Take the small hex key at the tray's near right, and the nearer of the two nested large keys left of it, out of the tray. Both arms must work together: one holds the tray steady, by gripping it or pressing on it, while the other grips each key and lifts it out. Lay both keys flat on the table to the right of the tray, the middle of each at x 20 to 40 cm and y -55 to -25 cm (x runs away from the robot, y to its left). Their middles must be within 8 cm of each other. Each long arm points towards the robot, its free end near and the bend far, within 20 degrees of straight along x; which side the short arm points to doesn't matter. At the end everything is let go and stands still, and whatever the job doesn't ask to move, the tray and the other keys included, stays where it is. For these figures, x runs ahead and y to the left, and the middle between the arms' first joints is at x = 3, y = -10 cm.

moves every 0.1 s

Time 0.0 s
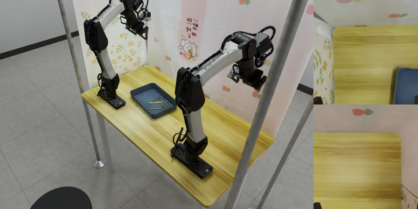C539 R597646460535588531569498427094 L477646591534589529566500425094

R496505500500512501494 L508502497501511498495
R491509501501524503494 L515504494503522496495
R475517511501525505491 L518512490502529495491
R464518519502523504494 L517515486501531494494
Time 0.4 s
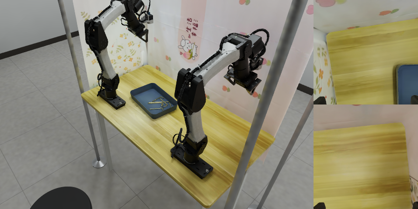C539 R592652463533591524560500420085 L480650590538590523552500415086

R455519525503520504491 L515516485501531494491
R454520527503520505494 L514514483501531493494
R455522528503520505491 L515512483501531492491
R456523529503520506494 L514513483501531492494
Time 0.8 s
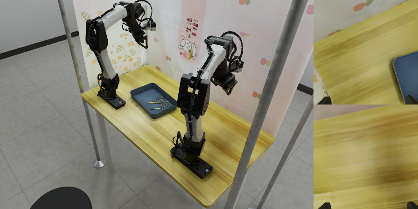C539 R574660474528594521553503415073 L483658587544589509527497404075

R456525529502519506492 L514514483500531492492
R456527531501519507494 L514516483499531493494
R455530531499518508491 L514518483498531494491
R454530531499517508494 L515521484497531494494
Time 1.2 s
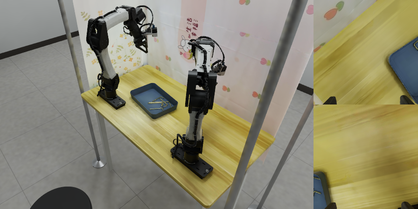C539 R557669484522596516544505410063 L486664583547588496499496400064

R454530529498517508491 L514522482497531494492
R452529528498516508494 L514522481496531494494
R451530528497516508491 L514521481496530494491
R449529528497515509494 L515521480496531494494
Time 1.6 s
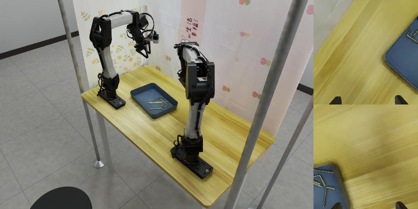C539 R541680493517598510535503406051 L489672582546587483473495404054

R448527529497515510491 L515521478495531495492
R448523531498515510494 L514521477495531495494
R447522531498515510491 L512521476494531495491
R447523529497515510494 L511521476493531495494
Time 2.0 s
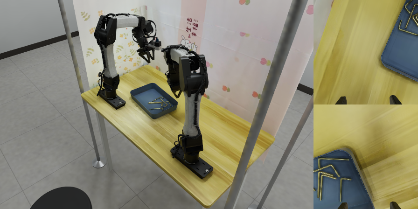C539 R525690503510599505525502403040 L493680579540587470446495416043

R448524527496513509491 L511521476492529496491
R450524526495511508494 L511521475491528497494
R457520522496508506500 L510517476491524498500
R464517518496507505500 L510514478491521498500
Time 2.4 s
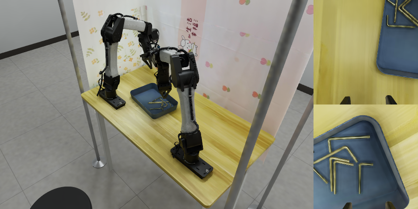C539 R511698511505600501518500402033 L496689575531586459428493431037

R475511510497505503500 L508506481491515498500
R482507506497504503500 L506501484492511498500
R488504502497503502500 L505496487493507498500
R491502501497502501500 L504494487493504499500
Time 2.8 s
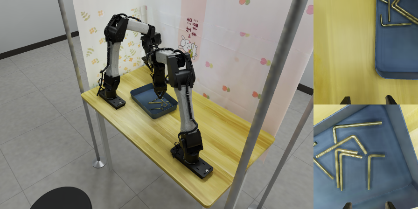C539 R505701515502600501514500401033 L498693573526585453420492441037

R493502499497502501500 L503493488493503500500
R494501497497501501500 L503492488492502500500
R496501496496501501500 L502492488492502500500
R496501496497501500500 L501492488492501500500
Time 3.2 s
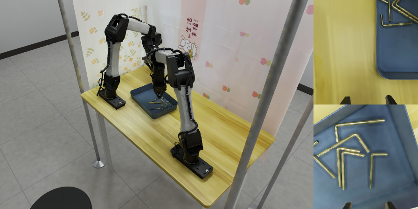C539 R505701516502600501514501401033 L499693573526585453419493442037

R496501496497501500500 L501492487492501500500
R497501495497501500500 L499493487493501501500
R497501495497501500500 L497494489494500502500
R499501495497501500500 L496496491495500502500
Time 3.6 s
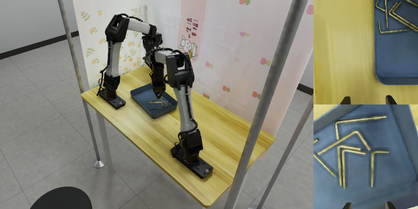C539 R504702516501600501513501401033 L499691571526582449418491443037

R500500495497500500500 L496498495497500502500
R501500495 L498499498
R502500495
R502500497
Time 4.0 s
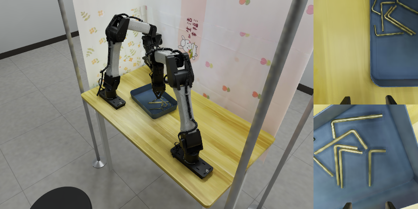C539 R504702515501600499513499401033 L499691570525581447418488443037

R501500498
hold
hold
hold
R496509509504500501500 L511511503504497496500
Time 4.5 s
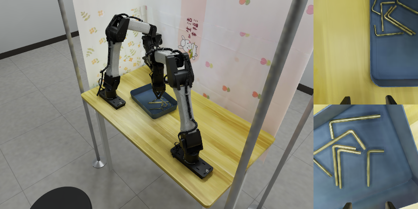C539 R504702515501600498513498401033 L499691570525581447418489443037

R491518518508500503500 L522522506507495493500
R491534514506500502500 L521536492505496494500
R493547506503500501500 L515542479502498497500
R495547501500500500500 L512538477501498498500
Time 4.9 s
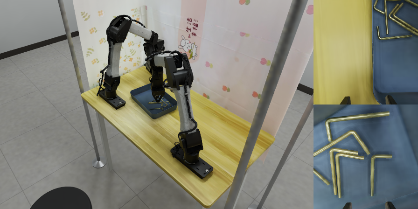C539 R503710515501600499514499401033 L501701564524582447418488444037

R496540501 L512531482502498497500
R496528504502501501500 L512524488502497496500
R497522504 L510521490501497497500
R497518504502501500500 L508516492501498497500
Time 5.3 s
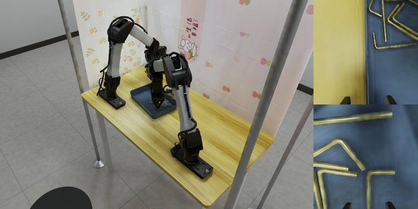C539 R503718514501600497514497401033 L503708558523582447417488445037

R498517502 L507514494501498498500
R499514501 L504512496500498499495
R500512500 L503510496500498499495
R500510500 L502508498500498499495
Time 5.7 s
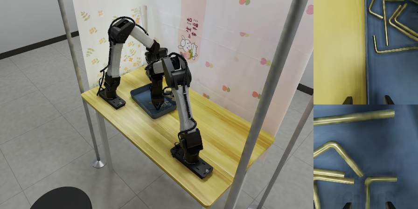C539 R502721514502600497514497401033 L503711557523582447417488445032

R499508501 L502507498500498499495
R499506502 L502506500500498498495
R499506502 L502506500500498498495
R499506502 L502505499500498499495
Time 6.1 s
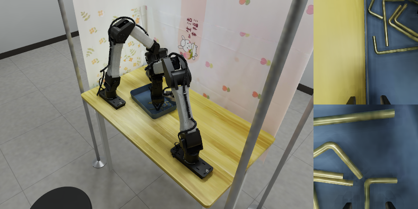C539 R502721514501600497514497401033 L503711557523582447417488445025

R500506502 L502505499500498499495
R500504502 L502504500500498499495
R500503502 L502502500500499499495
R500502502 L501501501500499499495
